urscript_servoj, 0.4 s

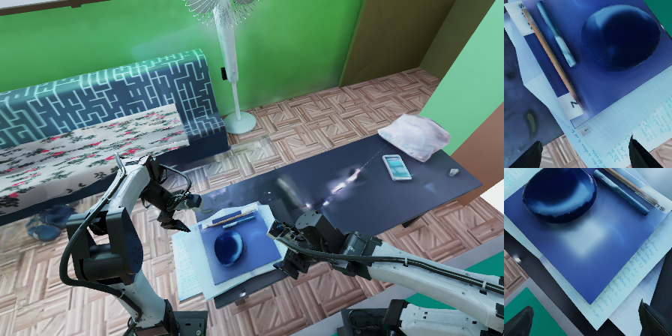R joints 52 75 45 -22 -9 -9, 190 -22 112, 25 58 -77, 91 -42 -2, 90. L joints 9 106 84 -84 32 113, 295 264 118, -15 -54 -83, -98 19 6, 72. Camera -40 50 802, 62 2 -79, -1 -100 -3
servoj([0.9043, 1.3017, 0.7914, -0.3917, -0.1548, -0.1590]) # right
rq_move(5) # right
servoj([0.1503, 1.8587, 1.4658, -1.4585, 0.5507, 1.9706]) # left
rq_move(55) # left

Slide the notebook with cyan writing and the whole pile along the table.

servoj([0.8581, 1.2348, 0.7604, -0.4308, -0.1456, -0.1351]) # right
rq_move(4) # right
servoj([0.1794, 1.7365, 1.3131, -1.3689, 0.4857, 1.8934]) # left
rq_move(54) # left
